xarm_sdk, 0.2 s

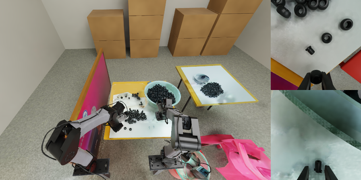R 313 -250 24, 43 10 -90, 18 -98 -3, 26. L 214 78 60, 6 -7 -100, -76 -65 0, 18. Camera -130 -35 831, 67 -4 -74, -6 -100 0
right.set_servo_cartesian([312.6, -249.6, 24.0, -178.4, -25.9, 9.5])
right.set_gripper_position(244)
left.set_servo_cartesian([214.2, 78.0, 60.4, 179.8, -5.3, -49.8])
left.set_gripper_position(170)

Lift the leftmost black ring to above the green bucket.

right.set_servo_cartesian([324.2, -251.8, 22.1, -180.1, -26.5, 8.9])
right.set_gripper_position(239)
left.set_servo_cartesian([214.2, 78.0, 60.4, 179.8, -5.3, -49.7])
left.set_gripper_position(0)
